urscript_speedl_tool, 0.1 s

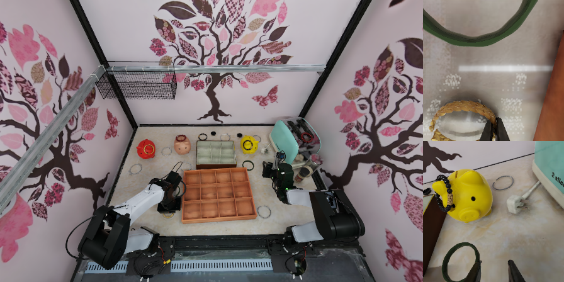R 305 798 501, -14 41 90, 96 26 3, 27. L -184 866 273, 5 100 -4, 100 -5 4, 5. Camera 883, 0 77 64, 100 0 0

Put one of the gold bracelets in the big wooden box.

speedl(in_tool([-0.036, -0.040, 0.033, -0.20, -0.64, 0.54]), a=5) # right
rq_move(185) # right
speedl(in_tool([0.002, 0.068, -0.163, -0.11, 0.20, -0.14]), a=5) # left
rq_move(255) # left
